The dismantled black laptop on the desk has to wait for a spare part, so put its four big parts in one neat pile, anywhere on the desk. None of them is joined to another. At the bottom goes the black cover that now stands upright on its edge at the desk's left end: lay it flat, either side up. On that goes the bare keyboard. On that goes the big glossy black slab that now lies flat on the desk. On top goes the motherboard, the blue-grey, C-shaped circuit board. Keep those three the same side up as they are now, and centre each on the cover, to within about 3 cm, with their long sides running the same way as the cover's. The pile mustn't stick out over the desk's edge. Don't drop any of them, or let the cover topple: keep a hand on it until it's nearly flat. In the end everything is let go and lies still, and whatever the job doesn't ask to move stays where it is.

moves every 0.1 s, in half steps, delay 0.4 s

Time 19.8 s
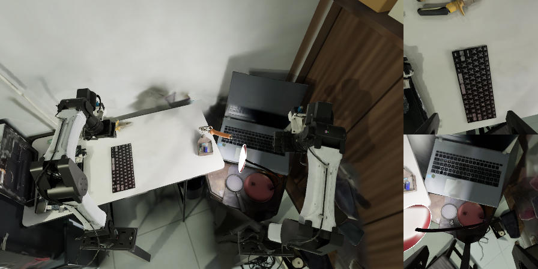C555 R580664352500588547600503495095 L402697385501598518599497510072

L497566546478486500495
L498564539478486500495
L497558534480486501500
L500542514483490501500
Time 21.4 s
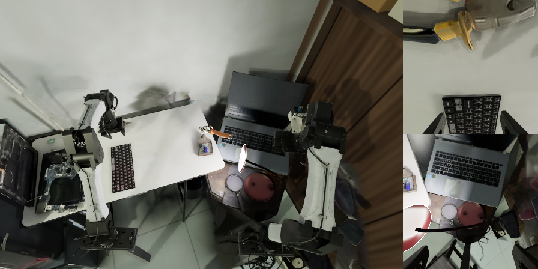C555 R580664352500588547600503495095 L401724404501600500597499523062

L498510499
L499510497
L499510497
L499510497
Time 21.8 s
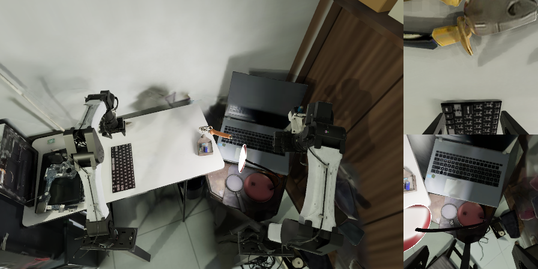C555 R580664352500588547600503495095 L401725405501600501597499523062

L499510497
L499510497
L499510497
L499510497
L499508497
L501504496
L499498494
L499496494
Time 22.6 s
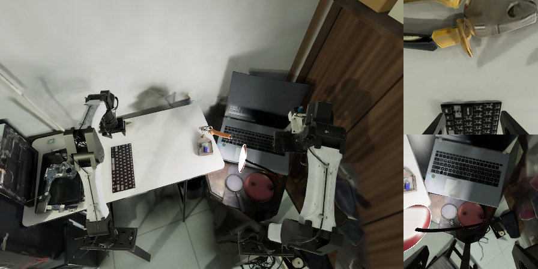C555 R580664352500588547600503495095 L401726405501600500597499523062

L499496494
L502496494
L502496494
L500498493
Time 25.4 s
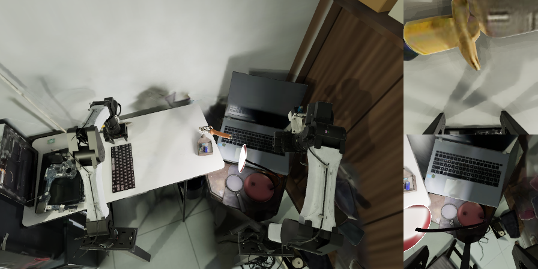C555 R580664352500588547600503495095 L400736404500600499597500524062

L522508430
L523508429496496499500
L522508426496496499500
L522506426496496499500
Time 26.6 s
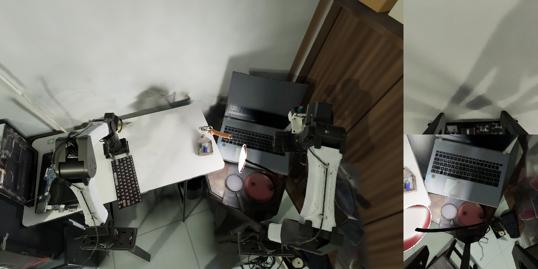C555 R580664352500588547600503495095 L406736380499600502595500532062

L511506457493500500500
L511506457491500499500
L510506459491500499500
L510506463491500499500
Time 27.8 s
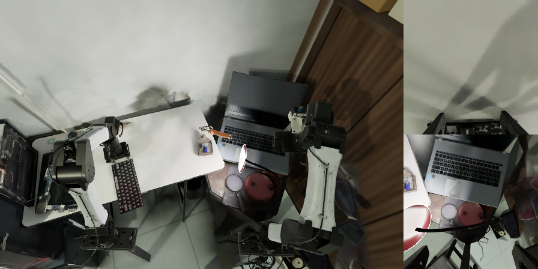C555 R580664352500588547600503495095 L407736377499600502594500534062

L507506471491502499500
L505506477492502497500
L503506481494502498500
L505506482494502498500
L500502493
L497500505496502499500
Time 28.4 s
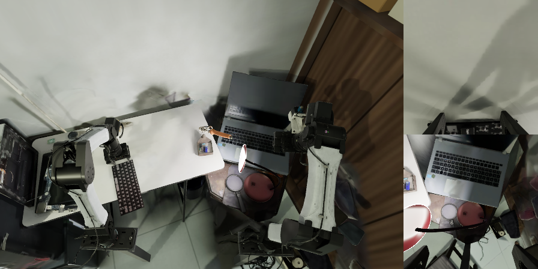C555 R580664352500588547600503495095 L407736375499600502594500533062

L491480521498500499500
L488458537502500501500
L486418536
L486386529507500500500
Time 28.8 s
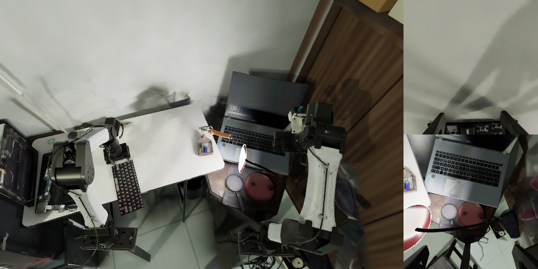C555 R580664352500588547600503495095 L408736375499600501594501533062

L468376505508502503500
L449370490511502505500
L420374476518502509500
L398380474523504513500
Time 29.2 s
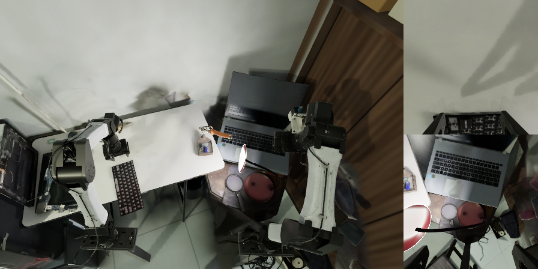C555 R580664352500588547600503495095 L407726379499600501594501533062

L383390471528506516500
L378394475530510517500
L377394480533512519500
L378394482533514519500
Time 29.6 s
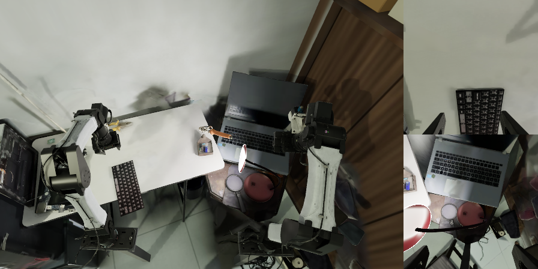C555 R580664352500588547600503495095 L398712376497600505594501535062

L377394484535514520500
L378392485536514519500
L394404490534516517500
L411412494532516516500
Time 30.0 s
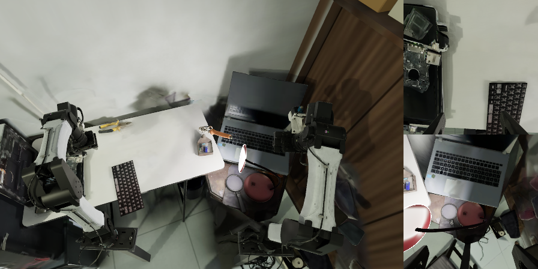C555 R580664352500588547600503495095 L376698368490598516593503537062

L423420497531518515500
L445432504526516515500
L440434504526514515505
L435436505526514515505
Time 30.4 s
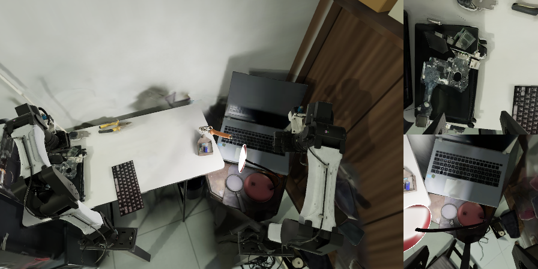C555 R580664352500588547600503495095 L360689363485596525593505537062

L421430501531512515500
L430442505526510515500
L432450506525512514500
L428448508525512514500
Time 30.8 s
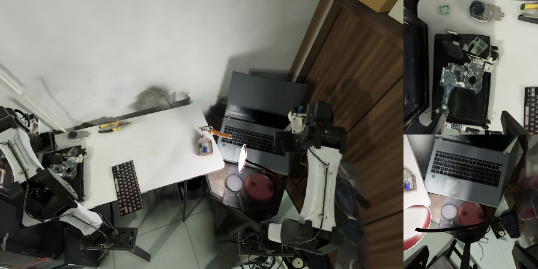C555 R580664352500588547600503495095 L351683360483593533594505534066

L413438505528512516500
L428446503526510515500
L431446503525512514500
L431444503526512515500
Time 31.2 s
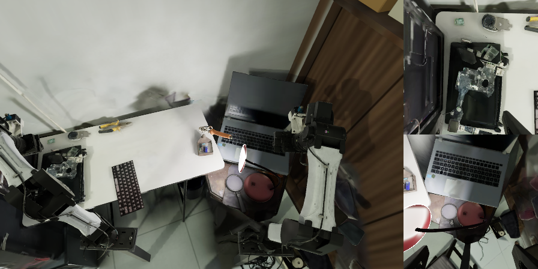C555 R580664352500588547600503495095 L339677357480589541594506534066

L415436502528512519500
L431448500523510515500
L432454501522510514500
L437458502521512511500
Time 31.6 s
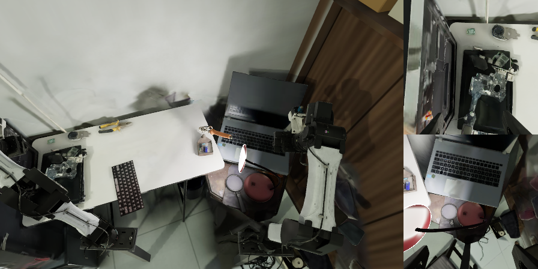C555 R580664352500588547600503495095 L329672354477585547594506535066

L433458500521512511500
L449466498518510509500
L471486505511510505500
L483498511507510500500
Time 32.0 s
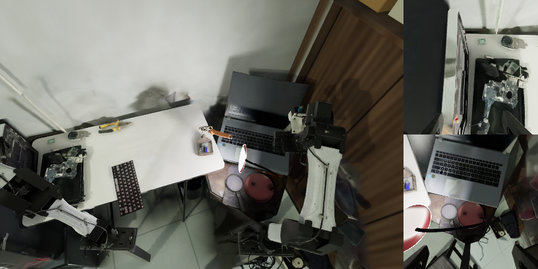C555 R580664352500588547600503495095 L318668352475581553594506534066

L483504511506508499500
L481504511506506499500
L483502508506506499500
L483490508507506504500
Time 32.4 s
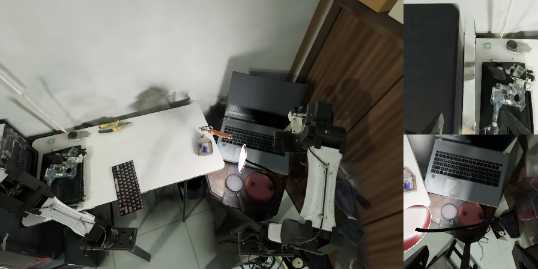C555 R580664352500588547600503495095 L314669350478581554594503534066

L483488508508506505500
L486492507508504505500
L483494508507504504500
L481498507507504504500
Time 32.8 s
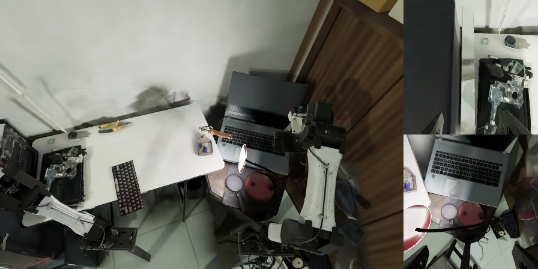C555 R580664352500588547600503495095 L314673350482583552594500533066

L481496507507504504500
L481490507508504505500
L483484508509504508500
L481480507509504508500
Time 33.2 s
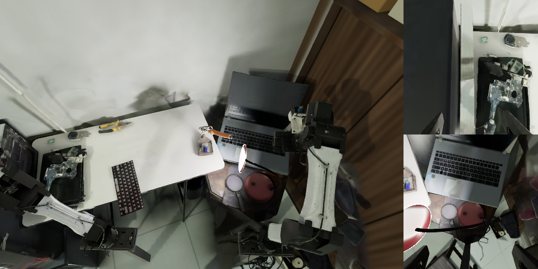C555 R580664352500588547600503495095 L314674350484584552595498533066

L481480507510504511500
L481480507510504511500
L483482508510504511500
L483482508511504509500
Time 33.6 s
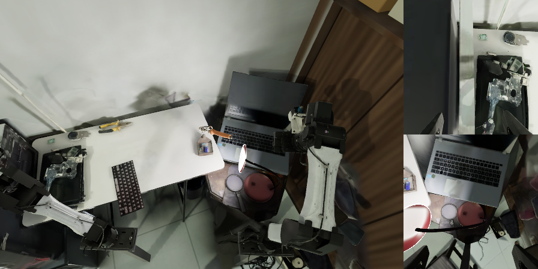C555 R580664352500588547600503495095 L314675350486585551595497532066

L481482507511504509500
L483482508511504509500
L483482508510504511500
L483482508511504509500
L483482508511504509500
L483482508511504509500
L483482508511504509500
L483482508511504509500
L483484508508502510500
L486486507506502509500
L490488508505502508500
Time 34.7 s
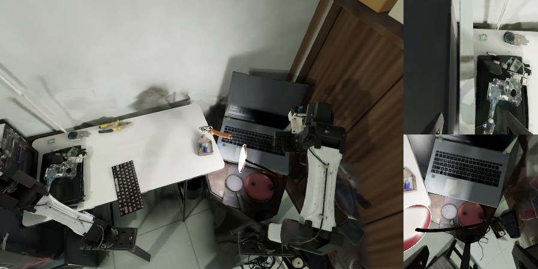C555 R580664352500588547600503495095 L314675350486584552595496532066

L492490505504502505500
L495492504
L495492504
L493492503
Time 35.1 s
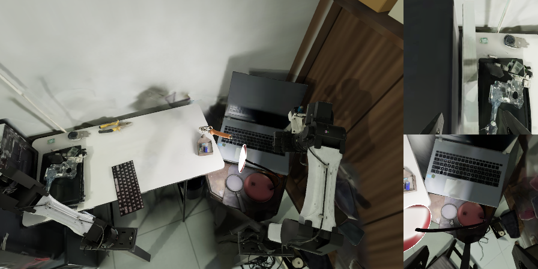C555 R580664352500588547600503495095 L312674351484583554595498531066

L493492503
L493492503
L494494501
L494494501
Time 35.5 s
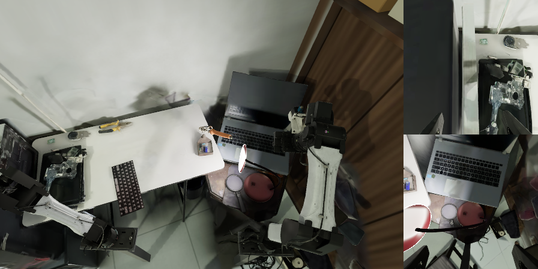C555 R580664352500588547600503495095 L312674351484582554595498531066

L494496501
L494502506
L493508507
L491524513
L491538518
L490542522501498506500
L489536524503498509500
L490522527506498513500
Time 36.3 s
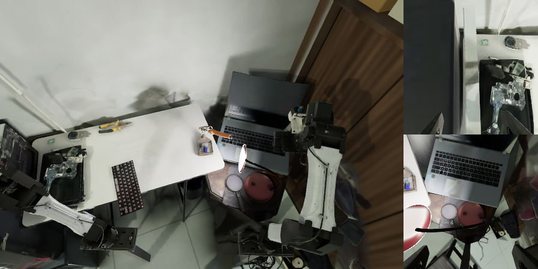C555 R580664352500588547600503495095 L311676351484583554595498531066

L488506526506498516500
L487490520505496518488
L490480515505496515488
L495482511502498511478
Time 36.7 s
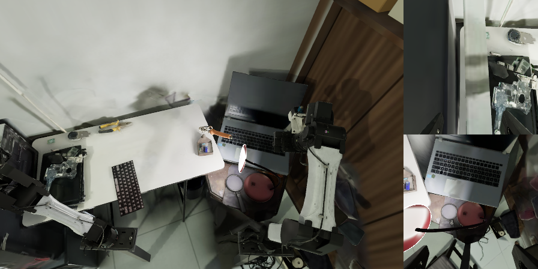C555 R580664352500588547600503495095 L311689354488584553595494530066

L498482506502498508484
L501484503500496507492
L502484501499496504500
L503484502
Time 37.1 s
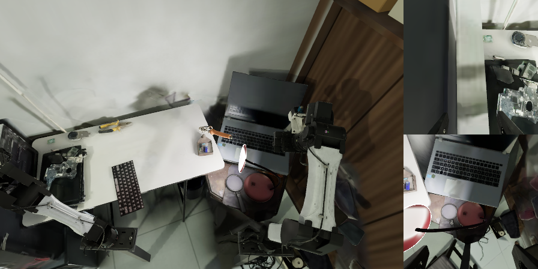C555 R580664352500588547600503495095 L309690355485582555595498530048

L503484502
L503484502499498504485
L503484502499498504485
L503484502499498504492
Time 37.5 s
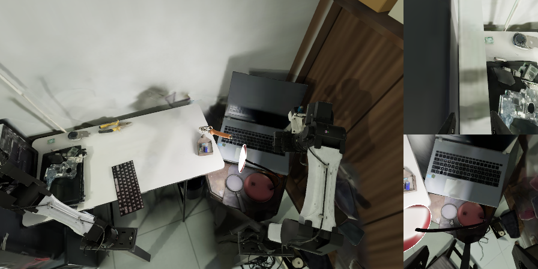C555 R580664352500588547600503495095 L309690356484582555595498530040

L503488502
L503488502
L503488502
L503488502499498504485
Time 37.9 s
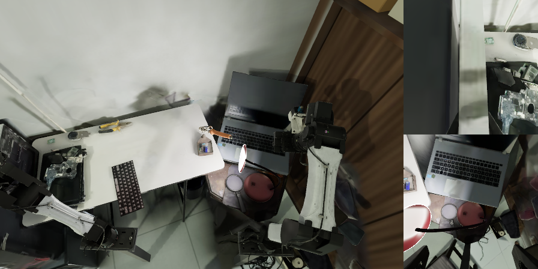C555 R580664352500588547600503495095 L309689356483582555595498531026

L503488499499498504485
L501492498501500503491
L498492499501500503491
L498494499501500503491
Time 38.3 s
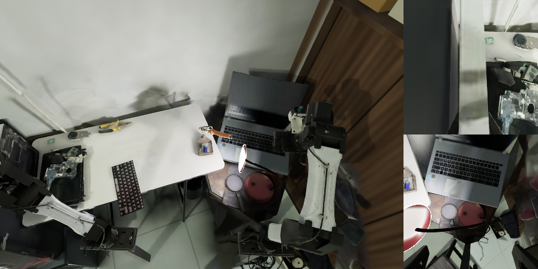C555 R580664352500588547600503495095 L309689356483582555595499531020

L501484498
L503474499
L509448501
L517424504
L513422506
L511442505
L509476501
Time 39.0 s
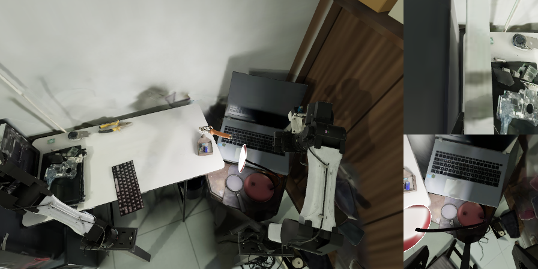C555 R580664352500588547600503495095 L311686356483582554595499531020

L503496499499498494490
L497504501
L492502505
L490500505
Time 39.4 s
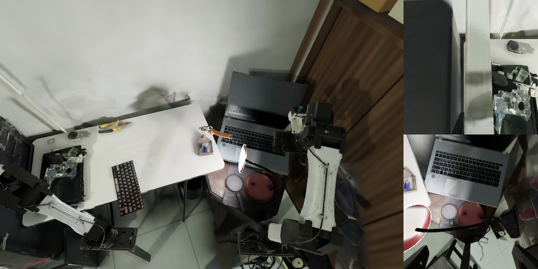C555 R580664352500588547600503495095 L313676356481581555595502531020

L488498507
L488498507
L488498507
L488498507
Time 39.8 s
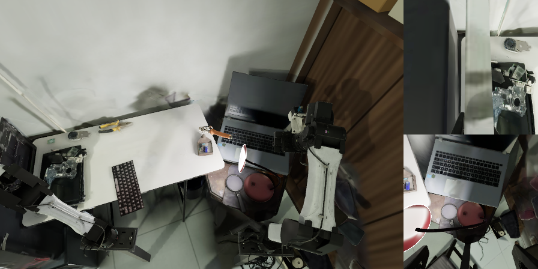C555 R580664352500588547600503495095 L314676356482582554595501531020

L488498507
L488498507
L490500508
L494500506
L495498504
L496496502
L496496502
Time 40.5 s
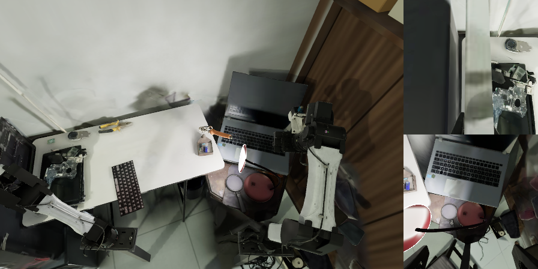C555 R580664352500588547600503495095 L313677356482582554595500531020

L498496503
L496496502
L496496502
L496496502
L496496502
L496496502
L496496502
L498498503
L498498503
hold
L507488504502502504490
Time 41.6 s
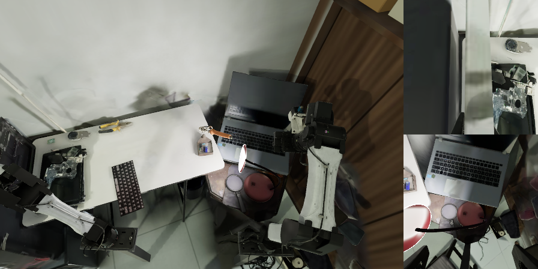C555 R580664352500588547600503495095 L312676356482582554595500532020

L517476506505502508490
L544444510506506516490
L570412510509508523490
L593376508510512533490
L600354508511512538490
L601358506511510538490
L599376502509510534490
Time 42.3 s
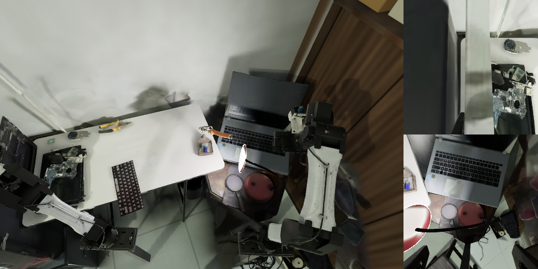C555 R580664352500588547600503495095 L316675358482582555596502529020

L596396503504508527490
L593404504505506522490
L591428507504504512490
L590450509502504504490
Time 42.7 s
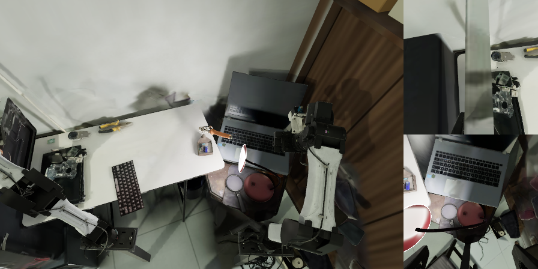C555 R580664352500588547600503495095 L334652362472573563596519520020

L572470504
L568488509498500492490
L568498513500500486490
L568502516499500483490
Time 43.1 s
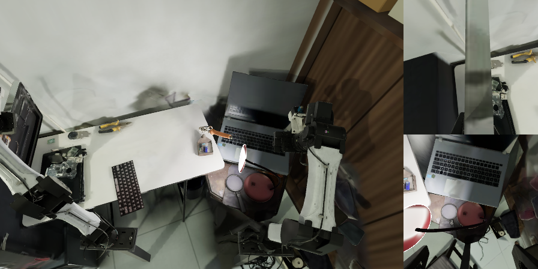C555 R580664352500588547600503495095 L349642366474570566596523514020

L572508521500500478490
L573516524499500476490
L573524526500500471490
L552522515500498478490
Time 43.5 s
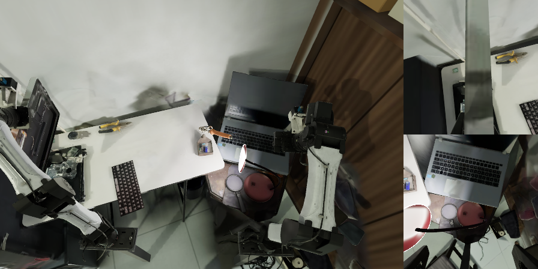C555 R580664352500588547600503495095 L359643370481573565598516510020

L554520516501500477490
L560514522504502476490
L574516529506504473490
L560506525507504478490
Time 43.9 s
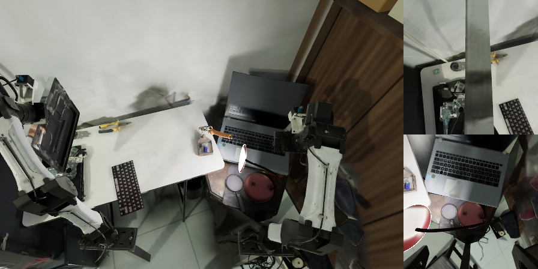C555 R580664352500588547600503495095 L371648375493577563600503507020

L559506527508504477490
L561506530508502477490
L572518535507504471490
L561512528505504477490
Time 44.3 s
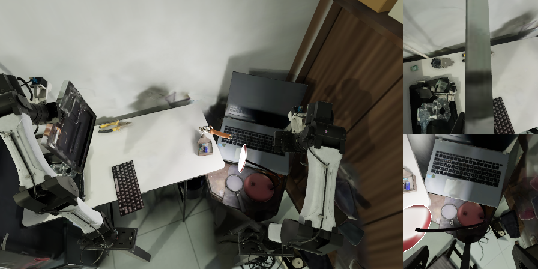C555 R580664352500588547600503495095 L381654380506579560599488505020

L559508527508504477490
L560510529509504475490
L572522535507506471490
L559512527508506477490
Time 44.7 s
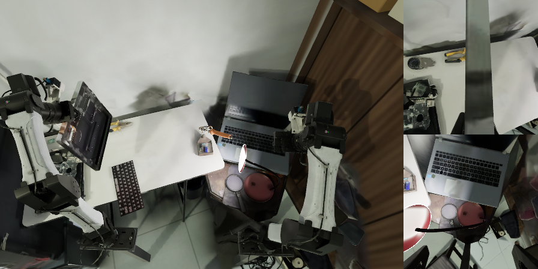C555 R580664352500588547600503495095 L390658385517579559597476503020

L561508528508506477490
L561512530509504475490
L571524534506506473490
L562516526505506477490
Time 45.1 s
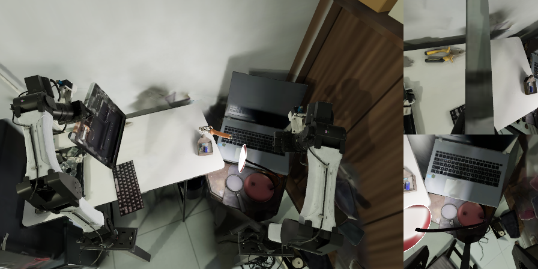C555 R580664352500588547600503495095 L399664388527578557594466502020

L561514528508506477490
L560520532508504474490
L570536536504506472490
L558522528505506477490
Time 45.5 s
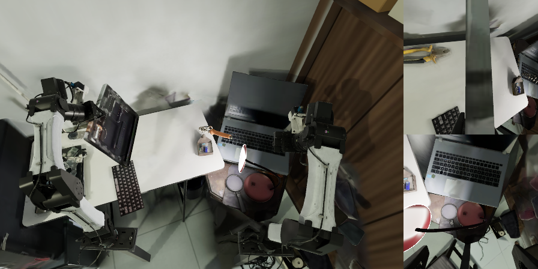C555 R580664352500588547600503495095 L408669393537575556590456500019

L560522532506506476490
L562530536506506473490
L572542540502508471490
L560532532502508475490
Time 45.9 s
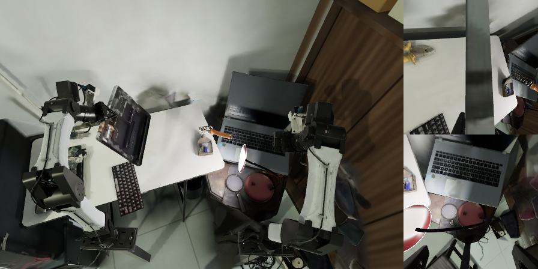C555 R580664352500588547600503495095 L417674397545571554585447498019

L560530532503508473490
L562528533506506473490
L572534535505508470490
L562528529504508476490
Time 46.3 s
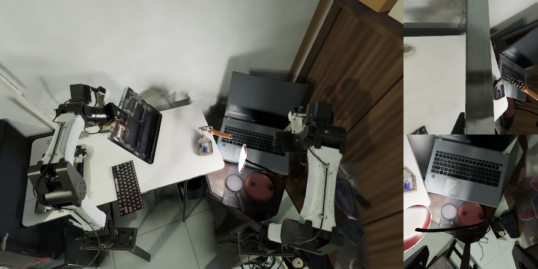C555 R580664352500588547600503495095 L425681401553567552580440497019

L562528529503508473490
L561528530504508472490
L569534533504508469490
L556526524504508476490
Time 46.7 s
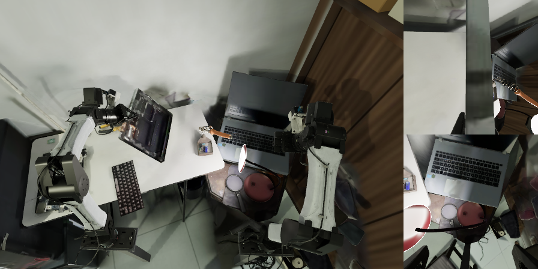C555 R580664352500588547600503495095 L434687405560562550573432496019

L548526517504508479490
L536520514506506480490
L535522513506506483490
L528522509504506486490
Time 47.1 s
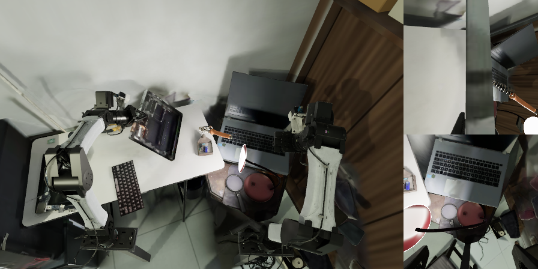C555 R580664352500588547600503495095 L443694410567556548566425496019

L524522504505506489490
L517518499507506490490
L511516498505504492490
L509518497504504493490
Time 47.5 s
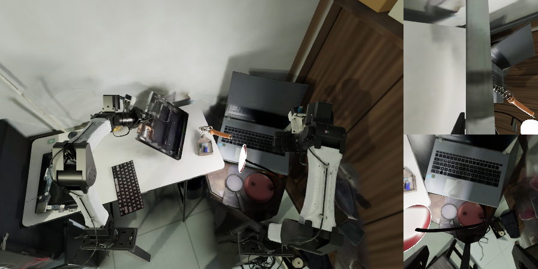C555 R580664352500588547600503495095 L446699412571552548561421496019

L509518497504506493490
L510514495504506493490
L510514495503506495490
L509514494503506495490
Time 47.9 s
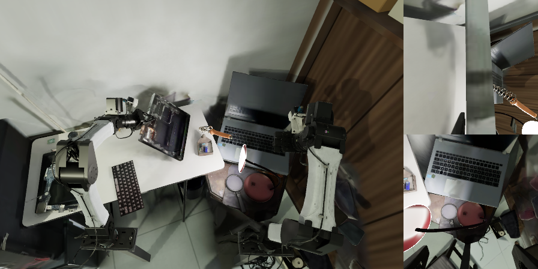C555 R580664352500588547600503495095 L447702413571551548560420495019

L509512494503506495490
L510510492503504495490
L508506491503504495490
L508504491503506495490
